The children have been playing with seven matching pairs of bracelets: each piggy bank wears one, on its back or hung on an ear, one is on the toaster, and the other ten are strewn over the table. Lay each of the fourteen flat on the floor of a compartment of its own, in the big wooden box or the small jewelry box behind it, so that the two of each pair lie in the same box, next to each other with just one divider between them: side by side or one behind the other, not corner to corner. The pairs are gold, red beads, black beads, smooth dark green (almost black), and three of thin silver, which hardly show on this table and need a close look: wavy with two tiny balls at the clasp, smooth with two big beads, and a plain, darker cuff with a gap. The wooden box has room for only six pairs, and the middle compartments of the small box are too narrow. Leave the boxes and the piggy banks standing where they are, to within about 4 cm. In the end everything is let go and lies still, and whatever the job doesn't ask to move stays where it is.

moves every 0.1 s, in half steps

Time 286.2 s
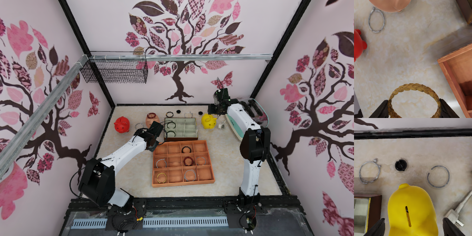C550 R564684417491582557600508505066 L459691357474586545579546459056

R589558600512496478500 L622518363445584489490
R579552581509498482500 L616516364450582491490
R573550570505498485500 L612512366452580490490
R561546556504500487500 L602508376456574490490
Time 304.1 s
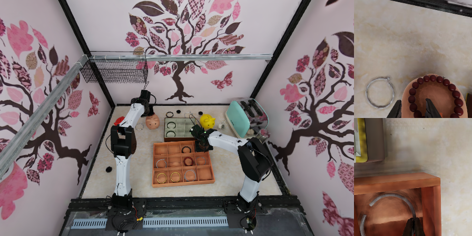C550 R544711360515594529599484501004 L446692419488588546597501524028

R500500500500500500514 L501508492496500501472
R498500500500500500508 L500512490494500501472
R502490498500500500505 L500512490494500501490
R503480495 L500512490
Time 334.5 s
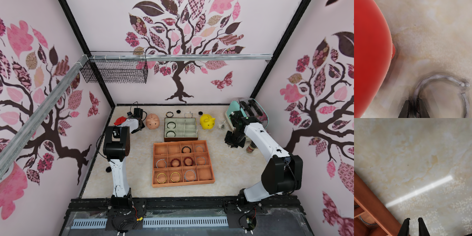C550 R579688351500600508589504455012 L423717406466584541579503561007

L504518487491502497490
L504518487491502497500
L504494497500502498500
L501468508508500499500
L502438512514500500496
L503410516520500498496
L503380518528502499496
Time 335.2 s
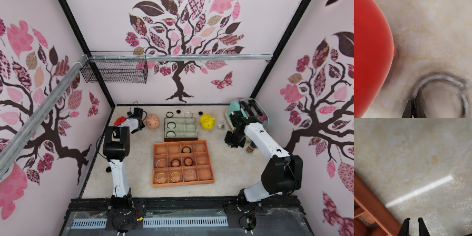C550 R579688351500600508589504455012 L423714406466584542579502561004

L502356522534502498496
L503346518536502498496
L502352512532500498496
L508370486528502497496
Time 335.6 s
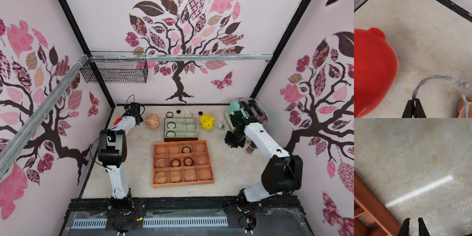C550 R579688351500600508589504455012 L423696408466577553579493561004

L513380461524502498496
L534404417512506498496
L555430385500510498496
L585464363484518499496
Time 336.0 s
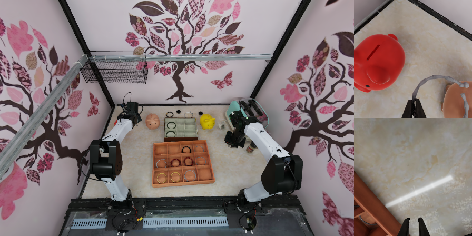C550 R579688351500600508589504455012 L427682396468575558581490558004

L606488353471524499496
L611510359464530502496
L610526363460532505496
L600536377463532509496
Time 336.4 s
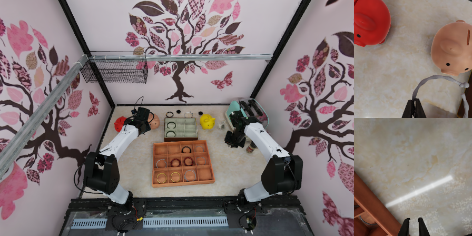C550 R579688351500600508589504455012 L446683378476583551590499544004

L594540388465530510496
L581538405472528511496
L571536418477526510496
L557538431481522509496
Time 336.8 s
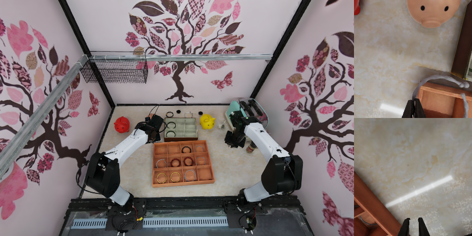C550 R579688351500600508589504455012 L461689365481589542596508527004

L548540441484518511496
L534538453486514511497
L526540461488512510497
L511534470489506508496
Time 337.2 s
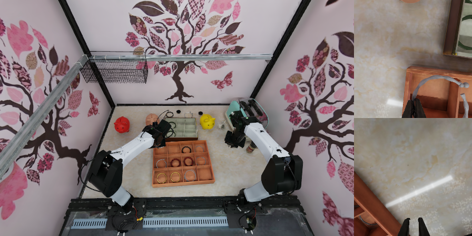C550 R579688351500600508589504455012 L468693360481590538597513518004

L504526477491504508497
L499516484495502505496
L497510484497502505497
L497506484
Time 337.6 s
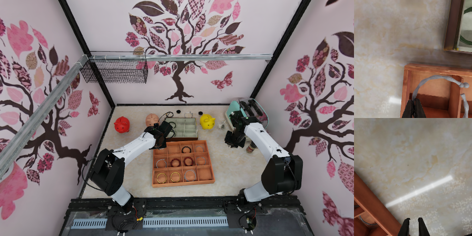C550 R579688351500600508589504455012 L469695359480591537597515517004

L497506484
L497506484
L497506484
L497506484
L498504488
L496500491
